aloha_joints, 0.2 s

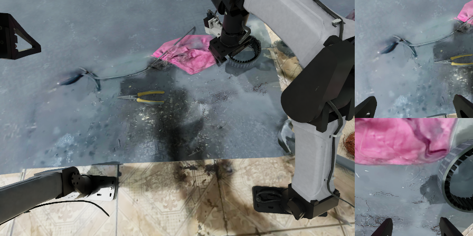R joints 26 136 131 -81 8 -10, 437 -125 88, 11 -10 -99, 57 -81 14, 57. L joints 12 76 99 -85 7 11, 271 349 303, 48 -1 -88, -2 -100 0, 92. Camera 52 1 539, 33 5 -94, 6 -100 -3
[0.203, 1.318, 1.724, -1.475, 0.117, 0.200, 1.00, 0.447, 2.369, 2.285, -1.417, 0.145, -0.180, 0.62]

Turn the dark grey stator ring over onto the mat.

[0.203, 1.318, 1.724, -1.475, 0.117, 0.200, 1.00, 0.377, 2.454, 2.421, -1.402, 0.150, -0.244, 0.61]
